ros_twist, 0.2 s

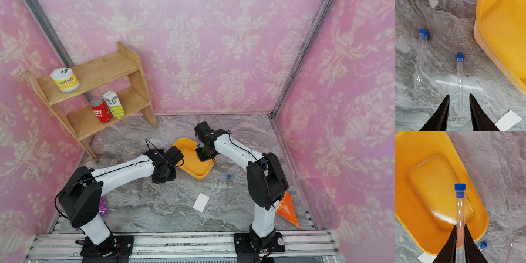R 362 -102 95, 28 12 -95, 43 -90 1, 12. L 267 90 68, 26 5 -96, 19 -98 0, 35. Camera -115 -55 870, 64 -1 -77, -2 -100 0

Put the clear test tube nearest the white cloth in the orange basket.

right_twist: {linear: {x: 0.134, y: 0.082, z: -0.066}, angular: {x: 0.00, y: -0.02, z: 1.13}}
right_gripper: {position: 0.000}
left_twist: {linear: {x: 0.000, y: 0.000, z: 0.000}, angular: {x: 0.00, y: 0.00, z: 0.00}}
left_gripper: {position: 0.034}
